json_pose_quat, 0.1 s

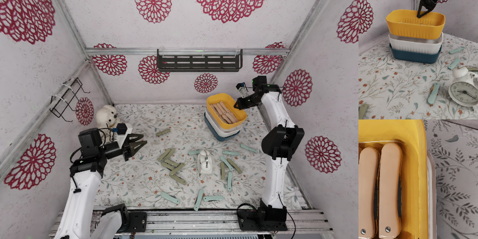R 558 -290 178, 45 32 -83, 36 -92 -16, 6. L 262 212 280, 51 -83 -21, -85 -53 1, 35. Camera -58 64 792, 64 -1 -77, -1 -100 1
{"right": {"position": [0.558, -0.290, 0.178], "rotation": [0.128, -0.944, -0.157, -0.261], "gripper": 0.006}, "left": {"position": [0.262, 0.212, 0.280], "rotation": [0.310, 0.682, -0.374, 0.546], "gripper": 0.035}}

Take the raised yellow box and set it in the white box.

{"right": {"position": [0.559, -0.291, 0.176], "rotation": [0.132, -0.944, -0.150, -0.262], "gripper": 0.000}}
